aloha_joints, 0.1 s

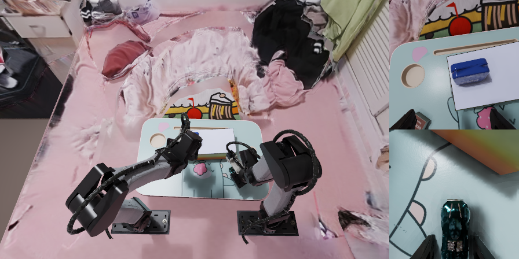R joints 15 101 13 18 -7 -18, 208 -150 14, 29 21 -93, 56 -83 -1, 45. L joints -41 78 33 -8 -27 -23, 289 80 173, 70 0 -72, -11 -99 -11, 81. Camera -112 13 995, 49 2 -87, 1 -100 -2
[-0.717, 1.369, 0.583, -0.147, -0.474, -0.397, 0.86, 0.265, 1.767, 0.229, 0.315, -0.129, -0.307, 0.49]

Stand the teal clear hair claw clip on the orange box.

[-0.601, 1.337, 0.730, -0.552, -0.277, -0.234, 0.63, 0.272, 1.771, 0.243, 0.334, -0.122, -0.284, 0.49]
